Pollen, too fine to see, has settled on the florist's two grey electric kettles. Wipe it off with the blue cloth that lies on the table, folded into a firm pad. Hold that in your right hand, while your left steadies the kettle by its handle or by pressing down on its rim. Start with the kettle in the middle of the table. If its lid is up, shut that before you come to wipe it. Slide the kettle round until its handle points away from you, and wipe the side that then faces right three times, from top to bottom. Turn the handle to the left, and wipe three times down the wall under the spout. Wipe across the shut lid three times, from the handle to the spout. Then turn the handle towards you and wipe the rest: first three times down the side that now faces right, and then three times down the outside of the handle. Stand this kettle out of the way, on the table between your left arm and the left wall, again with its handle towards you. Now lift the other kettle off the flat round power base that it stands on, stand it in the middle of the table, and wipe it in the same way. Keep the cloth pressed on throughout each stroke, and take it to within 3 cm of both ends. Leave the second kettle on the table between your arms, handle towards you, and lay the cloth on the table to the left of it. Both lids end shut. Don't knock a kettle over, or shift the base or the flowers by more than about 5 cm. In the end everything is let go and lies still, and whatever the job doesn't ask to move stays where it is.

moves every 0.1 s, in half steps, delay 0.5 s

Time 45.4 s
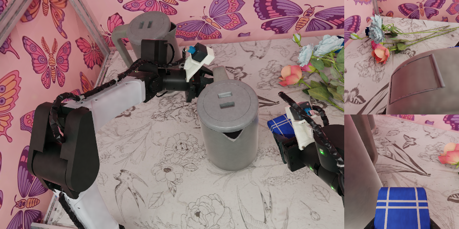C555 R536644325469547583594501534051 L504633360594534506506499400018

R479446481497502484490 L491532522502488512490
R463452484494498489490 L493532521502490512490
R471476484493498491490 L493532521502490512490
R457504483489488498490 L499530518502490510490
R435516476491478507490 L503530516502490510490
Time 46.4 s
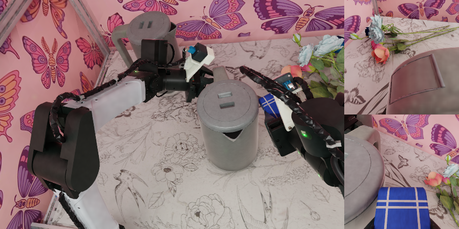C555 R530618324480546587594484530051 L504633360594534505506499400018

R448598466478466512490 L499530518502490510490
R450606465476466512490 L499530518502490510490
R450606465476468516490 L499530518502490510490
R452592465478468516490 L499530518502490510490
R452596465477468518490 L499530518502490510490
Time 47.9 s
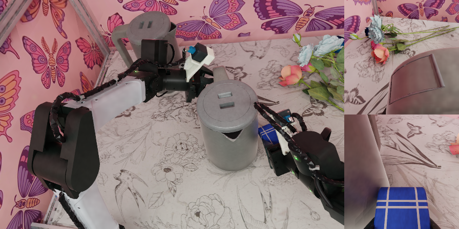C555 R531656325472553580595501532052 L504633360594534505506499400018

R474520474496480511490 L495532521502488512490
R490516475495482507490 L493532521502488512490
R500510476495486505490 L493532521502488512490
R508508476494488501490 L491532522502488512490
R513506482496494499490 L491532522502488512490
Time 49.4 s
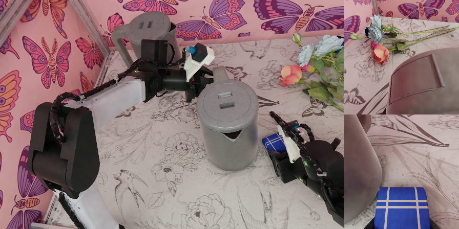C555 R534668324467553578593508535052 L504633360594534505506499400018

R503512479495496497490 L489534522502488512490
R503512481495496497490 L490534524502488512490
R503510483495498497490 L489534522502488512490
R503510483495498497490 L490534524502488512490
R503510483495498497490 L490534524502488512490
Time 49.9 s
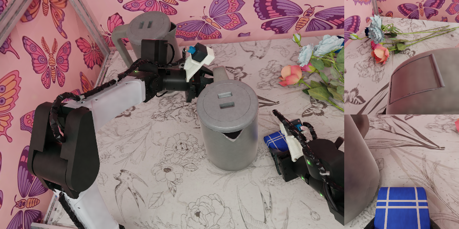C555 R535667325467553578594507534052 L504633360594534505506499400018

R505510483495498497490 L490534524502488512490
R505510483495498497490 L490534524502488512490
R504510485495498497490 L490534524502488512490
R504512487495498497490 L490534524502488512490
R504512487495498497490 L490534524502488512490
R504512487495498497490 L490534524502488512490
R504512487495498497490 L490534524502488512490
R504512487495498497490 L489534522502488512490
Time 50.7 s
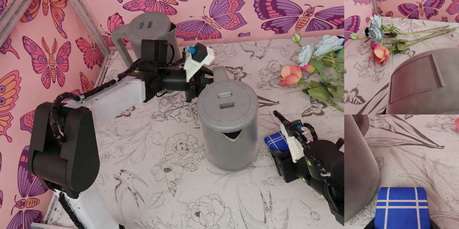C555 R536667324467553578594507534052 L504633360594534505506499400018

R504510487 L489534522502488512490
R502508489 L490534524502488512490
R502508489 L490534524502488512490
R503506491 L490534524502488512490
R503506491 L490534524502488512490
R503506491 L490534524502488512490
R501506492 L490534524502488512490
R501506492 L490532524502488512490
R501506492 L490534524502488512490
R501506494 L490534524502488512490
R503476493 L486530527502486512490
R505444495497498496490 L482526529504486512490
R506418497499496494490 L481522533504486510490
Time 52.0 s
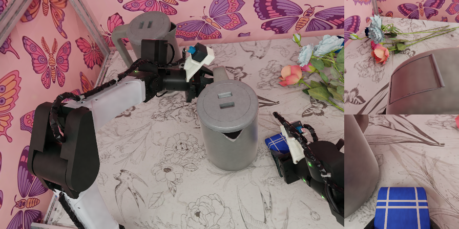C555 R536668324467554578594507535052 L504633360594534505506499400018

R502410500502496489490 L481522533504486510490
R503424493499498484490 L481522531504486510490
R508440487497500478490 L483522531504488510490
R508440489498504476490 L485522531504488510490
R502432489502504475490 L485522531504488510490
R501424492504504475490 L484522529504486510490
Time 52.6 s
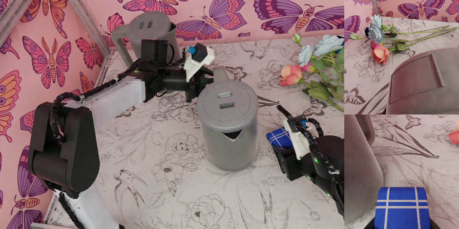C555 R536653324466549580593505536052 L504633360594534505506499400018

R497422494504506477490 L484522529504486510490
R493420495503506479490 L484524529504486510490
R491420495503506481490 L483522531504486510490
R475430494500504488490 L485522531504486510490
R460438492499500492490 L486522528504488510490
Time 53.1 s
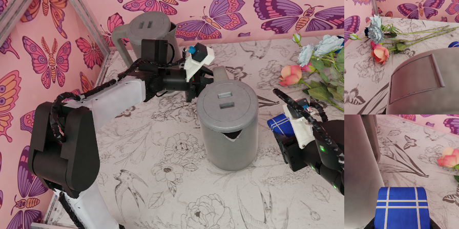C555 R535638323471549582593494536052 L504633360594534505506499400018

R467464495 L486522528504488510490
R458494492494492501490 L488520528506488509490
R437506488496482511490 L492520528506488509490
R439536487494480513490 L492518528506488509490
R443566487492480511490 L490520528506488509490
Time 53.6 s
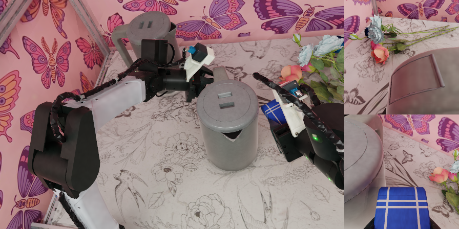C555 R530620323475547585592485536052 L504633360594534505506499400018

R445582486492478511490 L490520528506488509490
R447598484486476512490 L490520528506488509490
R449598482482474517490 L490520528506488509490
R449588484483474521490 L490520528506488509490
R451590483481474523490 L491520530506488509490
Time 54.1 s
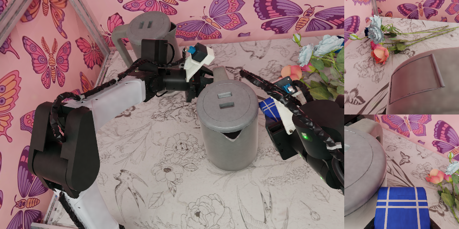C555 R530621323479547586593484532052 L504633360594534505505499400018

R451590485482476527490 L491520530506486509490
R451574487486476527490 L491520530506486509490
R451574487486476528490 L489520530506486509490
R454570491489478530490 L489520530504486510490
R454560493490480528490 L489520530506486509490
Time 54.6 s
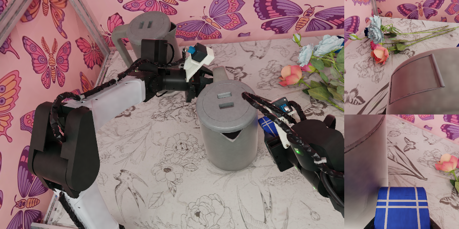C555 R530638322477552582593487534052 L504633360594534505505499400018

R454564493492480526490 L489520530506486509490
R455562495496482525490 L489520530504486510490
R455550495498482525490 L489520530504486510490
R455534495499482522490 L489520530504486510490
R455516499503484522490 L489520530504486510490
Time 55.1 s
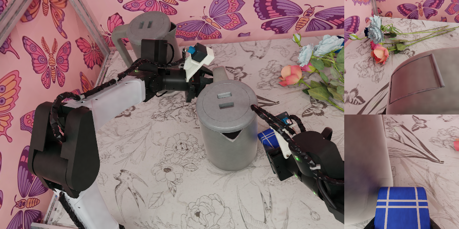C555 R531656321471558576593498537052 L504633360594534505505499400018

R487498506506492515490 L484498529505484503490
R516486510508498511490 L482476525504480497490
R541478514509506505490 L477456524503478491490
R543468505510506500490 L457450523505464491490
R536460494510504498490 L441446522504452489490
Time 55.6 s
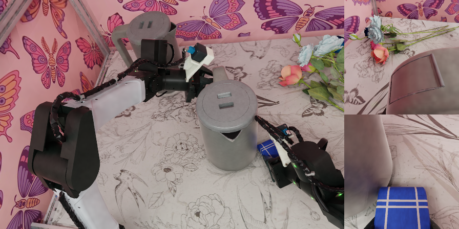C555 R531669321467560573592504538052 L504633360594534505505499400018

R528462483508500497490 L432444517506442489490
R529470477503500493490 L430440517506436487490
R530480473498500490490 L428438521508432487490
R532486471496502488490 L425434524508428487490
R530484473496502488490 L425432524510426484490
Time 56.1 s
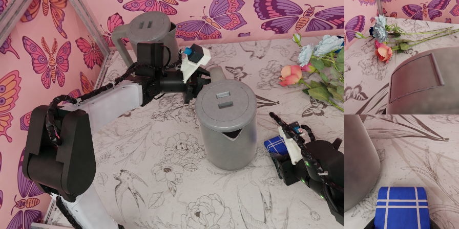C555 R536667322467556576593506535051 L501633360594533511513499401018

R528484475496504486490 L423428524509422482490
R525482480496504486490 L421426525511420480490
R522480482496506486490 L419422525513416478490
R514472488496506486490 L421420523514416475490
R509460494498506488490 L420418519514414475490
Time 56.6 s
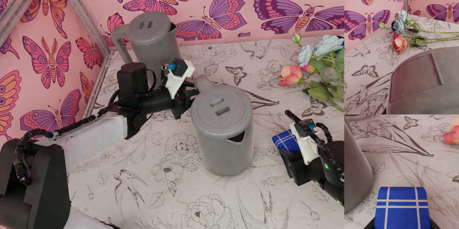C555 R540657320467550580593503536051 L490633355587533537540499408018

R502452498500504488490 L419416515516412471490
R500454498500504488490 L419416513515410469490
R500456498500504488490 L418418509515408467490
R500458500500504488490 L418418507515406465490
R500454500502506489490 L419422503515404465490
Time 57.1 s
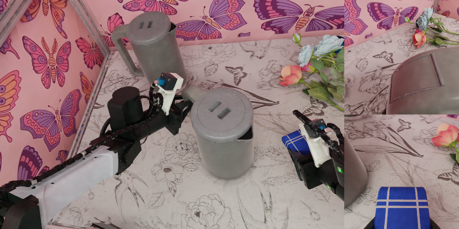C555 R544650316472551581594498534051 L482633348571534562566499425018

R498450500502506489490 L419426499514402463490
R496450501504506489490 L428444491514408472490
R498452502505506491490 L435458488513416480490
R502464502503506491490 L439464496511428482490
R504470501501506494490 L443474501508438489490
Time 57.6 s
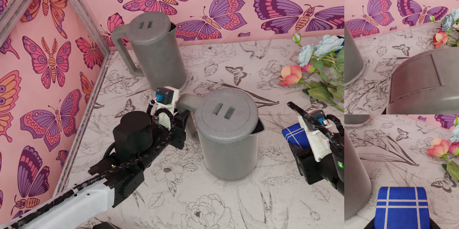C555 R543641316475551582594492533051 L477633341548536580586499449018

R502474502501504494490 L452482504507448495490
R500474500 L456488503506454499490
R498476500 L456494505504460501490
R498478502 L456498505502462502490
R498478502504502497490 L458504505501466504490
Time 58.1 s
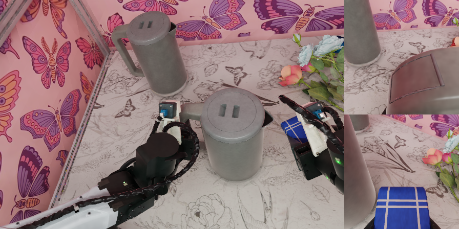C555 R542633316479550584594487531051 L476633333525535590597498474018

R498476502 L460508502501468506490
R498476502 L460512500499470508490
R498476502 L462516500500472510490
R498476502 L462518500498474511490
R498480502 L460518502498476511490
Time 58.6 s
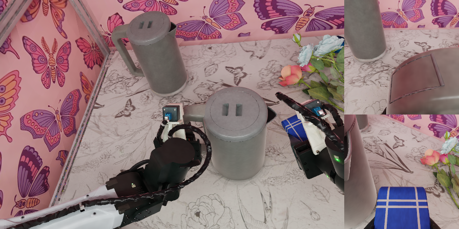C555 R542631316481551584594485531052 L477633330516536592599499483018

R498480502 L458516505498478511490
R498482502 L459518507498480511490
R499482504 L459518507498480511490
R499482504 L459518507498480511490
R499480504 L459518507498480511490
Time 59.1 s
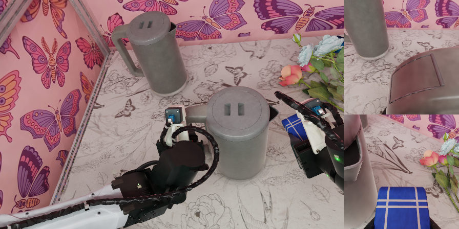C555 R541630316481551584594485531052 L478633329512536593599499488018

R499482504 L458518505498480511490
R499482504 L459518507498480511490
R499482504 L459518507498480511490
R499482504 L460516506498480511490
R499480504 L459518507498480511490
R498484502 L458518505498480511490
R498492500 L458518505500480510490
L458518505500480510490
L458518505498480511490
L459518507498480511490
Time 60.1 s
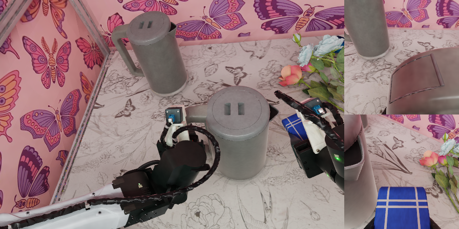C555 R542629316481550584594484530052 L478633329511536593599499488018

R470496493 L462522502498486514490
R441496487500498502490 L467526497497490521490
R429496485 L468528493498494525490
R438504492497496509490 L475528494497496521490
R437502496499490516490 L483528493497498519490
R441528495497484519490 L481526495495498519490
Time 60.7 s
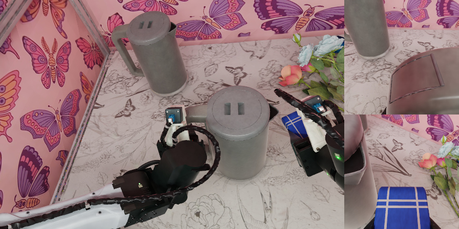C555 R541628316481549585594484530052 L478633329511536593599499488018

R444554493497480517490 L481526495495498519490
R448578490491478522490 L479526495495498519490
R449598486485476523490 L479526495495498519490
R449602484480476527490 L479526495495496519490
R453598483480476529490 L479526495495496519490
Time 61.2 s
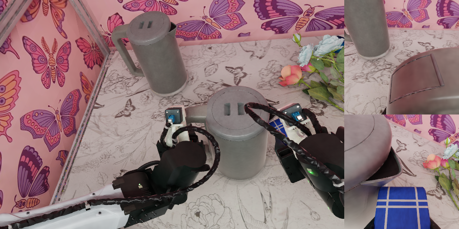C555 R534628314484549586594481528052 L478633329511535593599499489018

R453592485481476531490 L477526496495496519490
R453586485483478533490 L477526496495496521490
R453584487483478535490 L477526496495496521490
R455580487485480535490 L475526496495496521490
R455574487489480532490 L475528496495496521490
